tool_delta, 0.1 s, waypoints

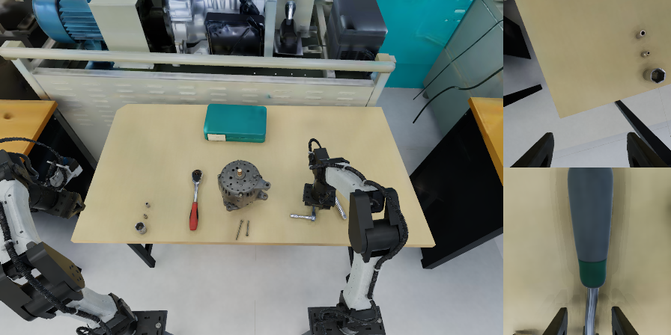R 231 927 462, -1 100 2, 98 1 -19, 36. L -492 753 378, 11 94 32, 95 0 -32, 60. Camera 948, 1 83 56, 100 -1 0

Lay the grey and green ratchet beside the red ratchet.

R490502509498496500499 L501501500500500500501
